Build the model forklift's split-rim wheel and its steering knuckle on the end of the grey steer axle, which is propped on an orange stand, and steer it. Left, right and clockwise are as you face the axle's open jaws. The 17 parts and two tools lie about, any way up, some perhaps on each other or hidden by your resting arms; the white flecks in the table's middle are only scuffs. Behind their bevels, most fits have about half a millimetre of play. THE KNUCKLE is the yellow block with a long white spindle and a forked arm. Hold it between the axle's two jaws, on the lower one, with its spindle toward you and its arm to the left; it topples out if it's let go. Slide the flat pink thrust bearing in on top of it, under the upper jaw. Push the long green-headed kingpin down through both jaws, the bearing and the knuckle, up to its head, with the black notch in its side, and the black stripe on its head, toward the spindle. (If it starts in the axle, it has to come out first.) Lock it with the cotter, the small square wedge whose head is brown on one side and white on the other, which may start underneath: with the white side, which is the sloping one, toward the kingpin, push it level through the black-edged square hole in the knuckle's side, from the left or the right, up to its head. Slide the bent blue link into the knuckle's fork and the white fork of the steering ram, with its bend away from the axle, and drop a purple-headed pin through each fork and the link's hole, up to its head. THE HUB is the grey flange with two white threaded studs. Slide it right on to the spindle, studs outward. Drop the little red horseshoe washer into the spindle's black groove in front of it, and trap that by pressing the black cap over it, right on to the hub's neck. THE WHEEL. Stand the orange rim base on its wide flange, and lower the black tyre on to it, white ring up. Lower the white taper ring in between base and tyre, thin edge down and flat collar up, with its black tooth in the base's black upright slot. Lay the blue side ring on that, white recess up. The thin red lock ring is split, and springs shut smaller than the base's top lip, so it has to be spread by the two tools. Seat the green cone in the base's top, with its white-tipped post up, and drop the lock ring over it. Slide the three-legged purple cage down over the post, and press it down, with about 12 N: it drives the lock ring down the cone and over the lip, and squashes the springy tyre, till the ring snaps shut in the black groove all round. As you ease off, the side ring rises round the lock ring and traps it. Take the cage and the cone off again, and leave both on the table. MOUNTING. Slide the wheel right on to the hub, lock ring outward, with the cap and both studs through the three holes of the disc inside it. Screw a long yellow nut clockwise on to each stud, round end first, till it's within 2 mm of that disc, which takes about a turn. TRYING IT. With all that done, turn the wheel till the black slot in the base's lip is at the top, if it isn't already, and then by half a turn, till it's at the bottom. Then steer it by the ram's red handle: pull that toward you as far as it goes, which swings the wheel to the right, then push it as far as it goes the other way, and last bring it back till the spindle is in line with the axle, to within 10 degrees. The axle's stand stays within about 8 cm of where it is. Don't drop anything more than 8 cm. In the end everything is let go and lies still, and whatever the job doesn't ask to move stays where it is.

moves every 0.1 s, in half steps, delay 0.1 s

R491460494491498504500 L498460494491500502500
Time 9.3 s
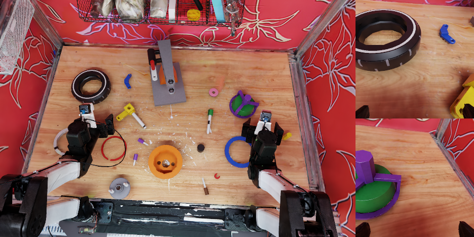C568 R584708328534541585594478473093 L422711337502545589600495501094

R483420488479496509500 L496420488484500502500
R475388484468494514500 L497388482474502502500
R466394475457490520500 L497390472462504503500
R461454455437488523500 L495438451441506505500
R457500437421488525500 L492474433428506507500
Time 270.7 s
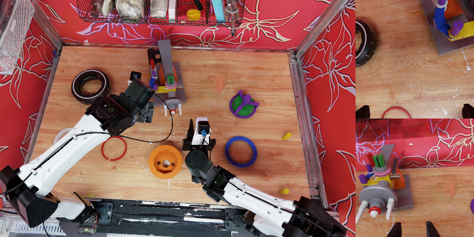C568 R518680319496520598600508502027 L465677332492581559597519487092

R567540479459502486500 L565496466484534502500
R570530480458500487500 L566502465483536501460
R570526480456500488500 L565508463483536501460
R574522479456500488500 L566508465483534501476
R575518476454500489500 L571514464483536501500
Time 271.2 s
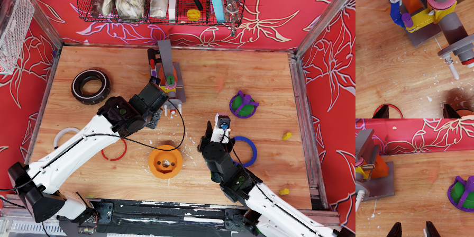C568 R533679317500538593600507497027 L477677326502585552592518466053

R578520474453498491500 L571518464484536499500
R581520471450498490500 L569522462484536499500
R581518468448496492500 L572526463484536499500
R576516465448494492500 L575528466486538498500
R573516464448492492500 L575532466486538498500
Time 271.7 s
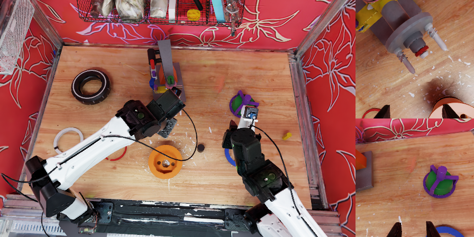C568 R551675315506556583599507489027 L490683319510590543583516447051

R545524466458488494500 L556520475489528496500
R543522467458488494500 L560522480491528494500
R550522470455488497500 L567526479490528493500
R568510471452492496500 L576536475490532493500
R546510475462492496500 L564528479492528493500
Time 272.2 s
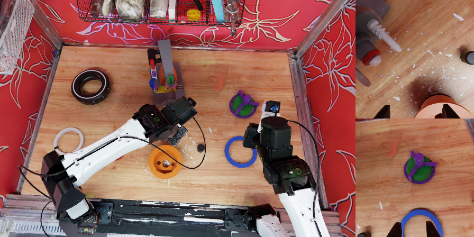C568 R566673312509571569599503484027 L499690314514593533573512433051

R540514470460488497500 L561530478492528493500
R545518466456488501500 L563532480491528492500
R570508467453494501500 L570544477490530493500
R547510472461492502500 L560534480490526493500
R511518474472486503500 L560534480491526492500
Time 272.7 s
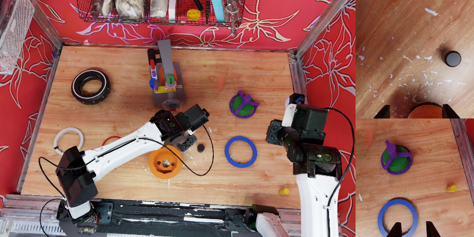C568 R582670309512583555598499480027 L509700309518595525562508422051

R487526477478484504500 L558528484493524490500
R487522482484488505500 L559530485493524490500
R489518488487492502500 L554528484494522492500
R491516492490494503500 L546522485494518492500
R494514495491496502500 L542516489494516492500
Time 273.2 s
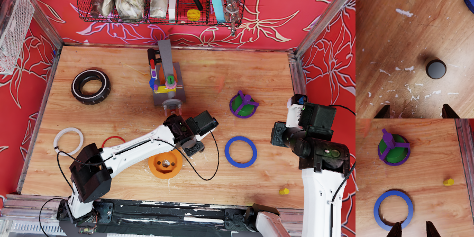C568 R582671307509586549599499484027 L515708306520596518553505416051

R498508497494498502500 L538510491496514491500
R499504498 L534510492497514492500
L531508491497512492500
L531508491495512494500
R501496502 L530510493495512494500
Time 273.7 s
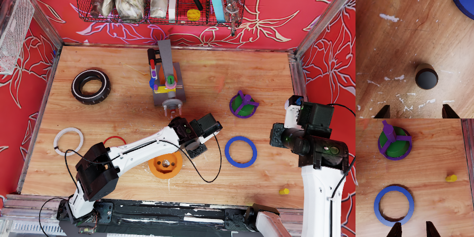C568 R581673306507588546599499486027 L519712304521596515549503413051

L530508493495510494500
L524504492495510494500
L522498493497508492500
L521496494497508492500
L519494495498506494500
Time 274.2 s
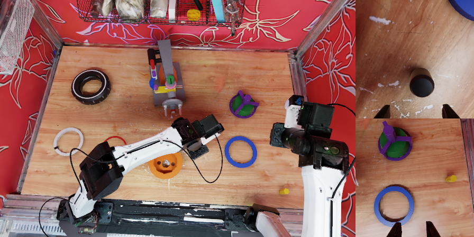C568 R581673306507588546599499486027 L520714304522597514547502412051

L516494495498506494500
L516494495498506494500
L514496495498504494500
L510498497
L506500498
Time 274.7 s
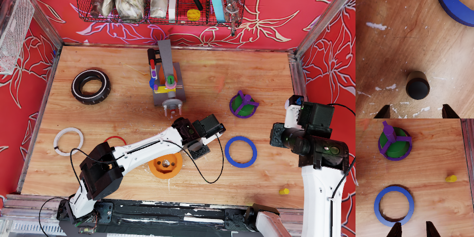C568 R581673306507588546599499486027 L522713303524596513545500411051

hold
hold
hold
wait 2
L504516502
L508528504
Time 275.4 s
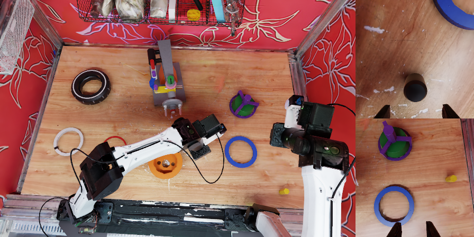C568 R581673306507588546599499486027 L523713303526596512545499411051

L510534503
L508534504
L507526502
L505522504
L501522502
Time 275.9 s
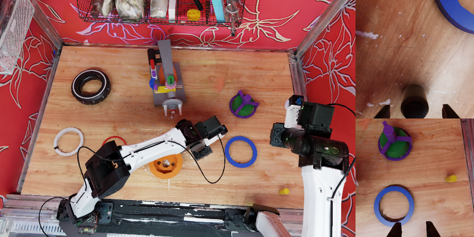C568 R581673306507588546599499486027 L525718304526596512544499410051

L500524500
L499524498
L497526500
L494522499
L493518498
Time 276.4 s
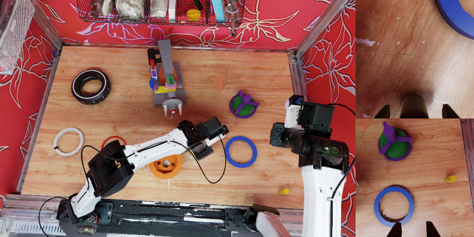C568 R581673306507588547599499486027 L527721305527595513544500410051

L490514497
L490512497
L489512496
L489512496
L490512497
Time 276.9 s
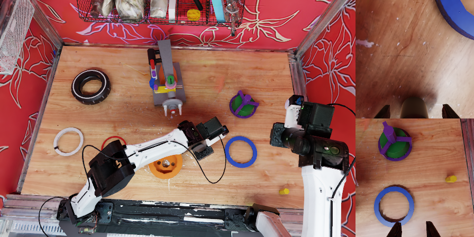C568 R581673306507588547599499486027 L527722305527596513544500410051

L494506499
L496502501
L497502500
hold
hold
L498500501500500500460
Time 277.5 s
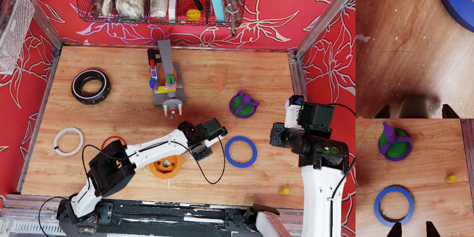C568 R581673306507588547599499486027 L526723304526596512544499410051

L498500501500500500460
L500500500500500500467
L500498500502500499473
L500498500502500499473
L500500500500500500473
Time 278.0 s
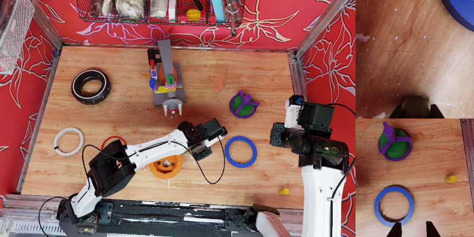C568 R581673306507588547599499486027 L526723304525596512544499410028

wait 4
L496470498503500500490
L494442495507502502490
L484416489518506507490
L475392481527508509490
L473378481541512511490
L467378483548514514490
L456400488552516518490
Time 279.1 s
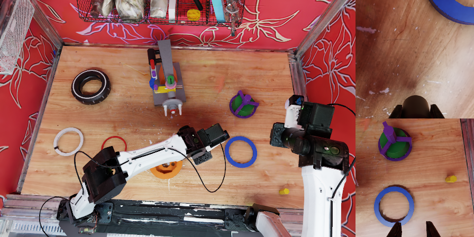C568 R581673306507588547599499486027 L524713300521595522540512409028

L447422493553516523490
L444432500554514524490
L449428506555514523490
L456424511556514520490
L456422515557516519490
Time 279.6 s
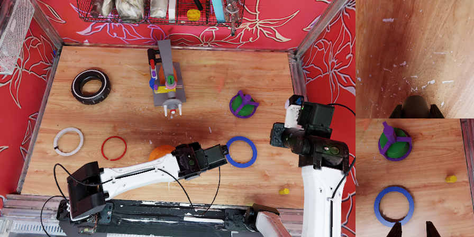C568 R581673306507588547599499486027 L516705295512588546526542413028

L459424521559516518490
L464424525559516518490
L470424530559516515490
L474426532561516514490
L475428537561516514490
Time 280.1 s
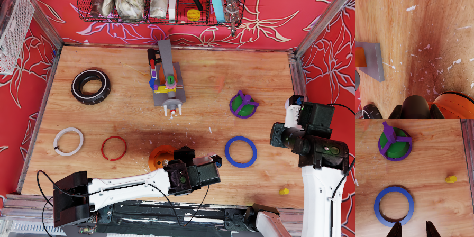C568 R581673306507588547599499486027 L508699296508572569508568427028

L477428540560514512490
L482430546560514512490
L484430552560514510490
L490434556557514509490
L495432556555512506490
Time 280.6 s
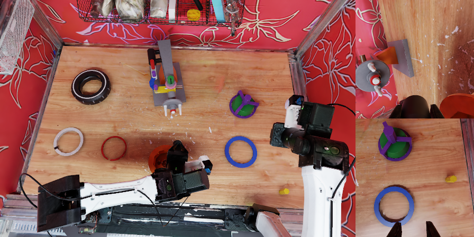C568 R581673306507588547599499486027 L501698301510550586489586451028

L499432561551510501490
L502432562547508499490
L504432562545508496490
L507432562544508495490
L508440560539506495490
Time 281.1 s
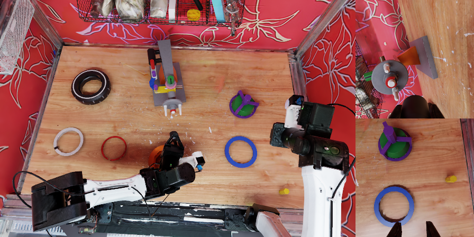C568 R581673306507588547599499486027 L498697311515530594477594474028

L508454554535506496490
L512460546529508498490
L511460532521506494490
L512460526520506493490
L511466524517506492490
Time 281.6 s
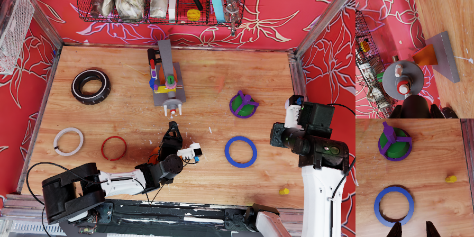C568 R581673306507588547599499486027 L498695319517516597473596489028

L508476527514504495490
L505482526513504498490
L507480525512504496490
L505480524512504496490
L505480519511502494490
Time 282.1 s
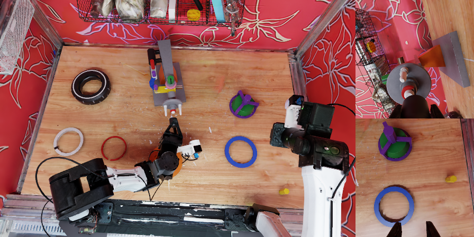C568 R581673306507588547599499486027 L498694323519511598472596495028

L504478512508502494490
L504478509506502495490
L505480506505502494490
L503480508505500494490
L503480508505500494490
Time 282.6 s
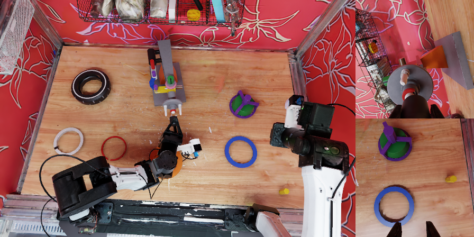C568 R581673306507588547599499486027 L498694324520509598472596497028

L502482506504500495490
L502486506
L504490505
L504490502
L504492502
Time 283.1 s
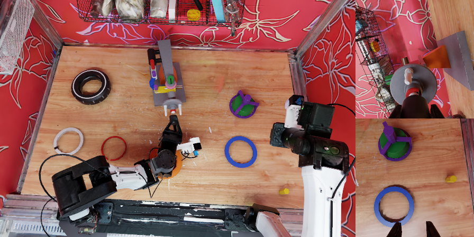C568 R581673306507588547599499486027 L498693325520507598474596498028

L503492500
L503494500
L502496499
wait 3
L499498506
L498498511
L498500514
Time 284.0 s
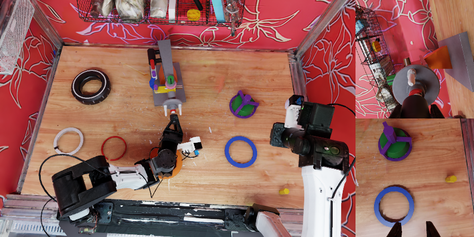C568 R581673306507588547599499486027 L499692325520507598474597499028

L498502517
L499504518500498503490
L499506516
L501510512
L499514508
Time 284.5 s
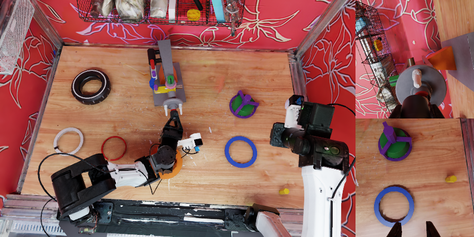C568 R581673306507588547599499486027 L499690328520505598476597500028

L496516508
L496516508
L496516508
L495514506
L494510505
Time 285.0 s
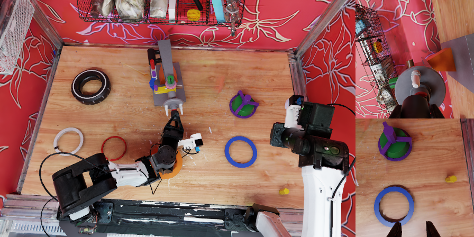C568 R581673306507588547599499486027 L499691328521506598475597499028

L497504500
L502502496
L502502496
L502502496
L502502496
L502502496
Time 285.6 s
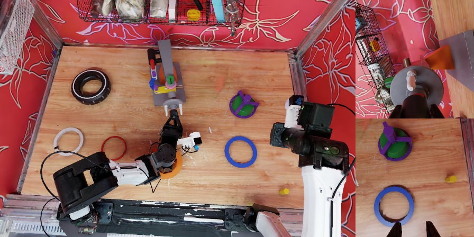C568 R581673306507588547599499486027 L498692329519507598474597499028

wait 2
L498500507
L498500514
L499500518
L501500524
L498500527
L494500532
L489500531
L484498535
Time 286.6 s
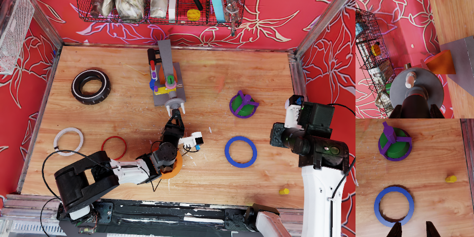C568 R581673306507588547599499486027 L501692330523507597474597499028

L477498540502492499490
L473498541502490499490
L469498539502488499490
L464498535502486499490
L461498535503484500490
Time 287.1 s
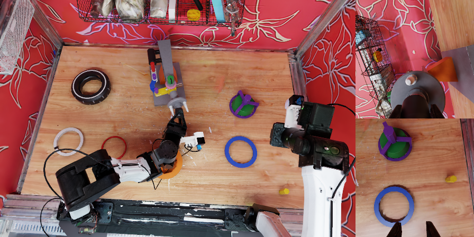C568 R581673306507588547599499486027 L503692331528507596474597500028

L460498533503482500490
L460498533502482499490
L459498531502482499490
L459498531502482499490
L459498531500480500490
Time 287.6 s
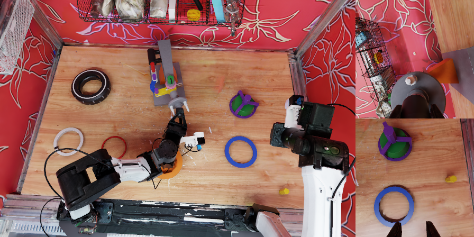C568 R581673306507588547599499486027 L504692331529507595474597501028

L459498531500480500490
L457500530500480500490
L456500531500480500490
L456500531500480500490
L456500531500480500490
L500500500500500500490
hold
L497500502
L495500504
L497500502
L497500502
L497500502
L497500502
L497500502
L501500494
L505500486
L505500484
L508500481500492500490
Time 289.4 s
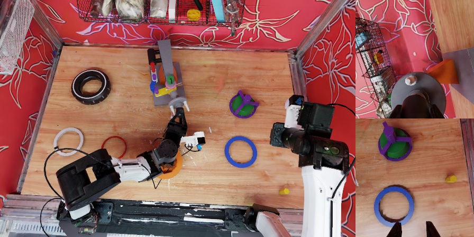C568 R581673306507588547599499486027 L504692331529507596474597501028

L511500479500490500490
L514500479500484497490
L515502481500484497490
L515502481500482497490
L515502481499480496490
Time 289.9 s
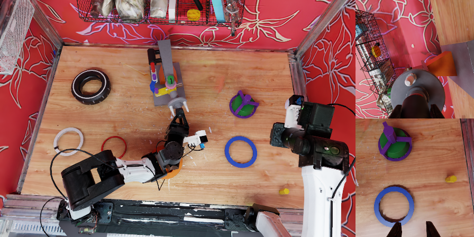C568 R581673306507588547599499486027 L504692331518506598473596499028

L515502481499480496490
L515502481499478496490
L515504481499478496490
L515506481499478496490
L514506482500480497490
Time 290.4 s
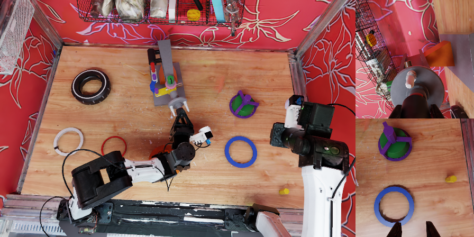C568 R581673306507588547599499486027 L505692331501506600474596495028

L514508482499480498490
L514508479499488498490
L514506479
L514508479
L515506481
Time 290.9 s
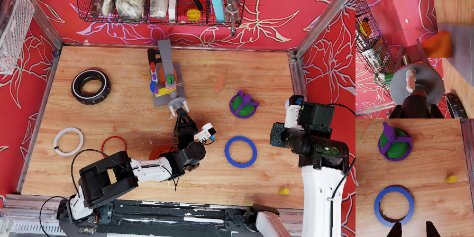C568 R581673306507588547599499486027 L504692331488505599475596492028

L518506481499506498490
L519506483499508498490
L516506485499506498490
L514504489499506498490
L512502493
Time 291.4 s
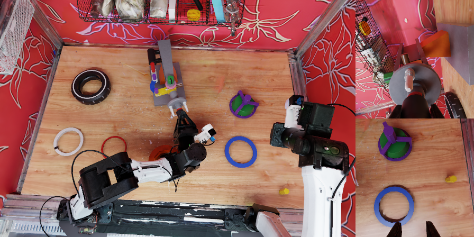C568 R581673306507588547599499486027 L505693330488505599475597492028

L506500498
L504500502
hold
hold
hold
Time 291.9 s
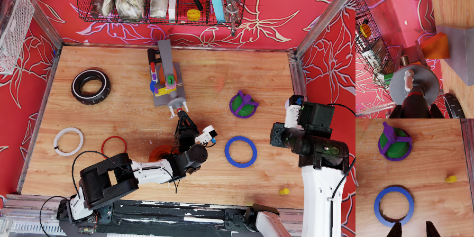C568 R581673306507588547599499486027 L506693329490506599475597492028

hold
hold
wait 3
L496498505
L493498510502502499490
L491498514
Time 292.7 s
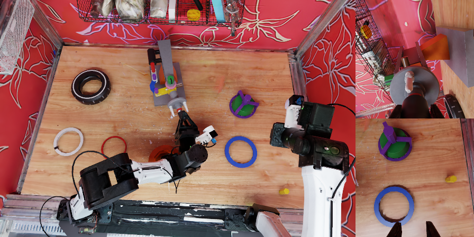C568 R581673306507588547599499486027 L506693329491506599476597492028

L491498512
L485502514501504502490
L484504515501504504490
L482504513501504504490
L486502511
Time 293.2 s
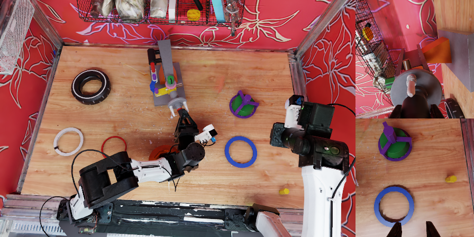C568 R581673306507588547599499486027 L506693331493505600476597493028

L488502507
L488502504
L486502505
L486502505
L485502504
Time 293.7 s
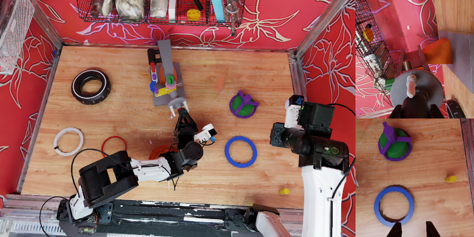C568 R581673306507588547599499486027 L506692331495505600476597494028

L488502504
L488500504
L491498504
L491498504
L494496505
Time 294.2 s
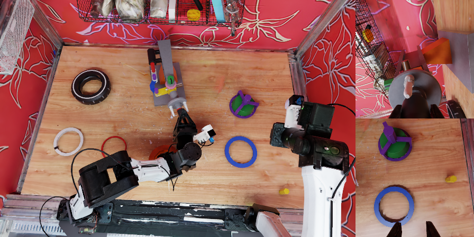C568 R581673306507588547599499486027 L506693331495505600475597494028

L494498505
L494498505
L494498505
L495498504
L495498504
L495498504
L495498504
L495498504
L495498504
L495498504
L495498504
L495498504
L497498502
L497498500
L499498496
L498498494
L497498492
L497498492
L497498492
L498498494
L498496494
L498498494
L498498494
L501498494
L502498496
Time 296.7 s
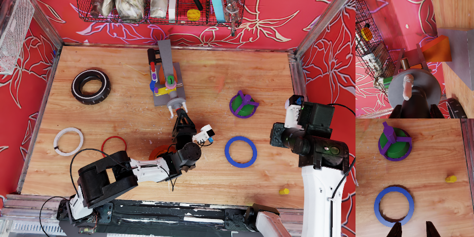C568 R581673306507588547599499486027 L504693331494505600474596493028

L505496496
L505498496
L505498496
L505498496
L505498496
L502496503
L499496508
L498496511
L498496511
L500498510
L500498510
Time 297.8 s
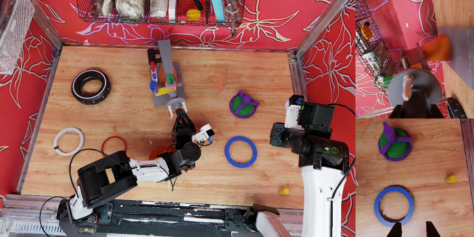C568 R581673306507588547599499486027 L504693331494505600475597493028

L500498510
L500498510
L500498510
L499498508
L499500508
L496500508
L496500508
L495500506
L493500508
L492500506
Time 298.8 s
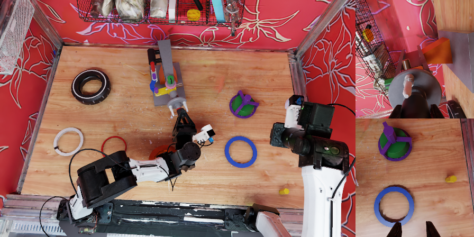C568 R581673306507588547599499486027 L505693331496505600475597494028

L492500506
R474502509496482498500 L492500506
R447504520495466496500 L492500506
R428506527491452494500 L492500506
R422506529491448494500 L492500506
R423506528491448494500 L492500506
R423506524491446494500 L492500506
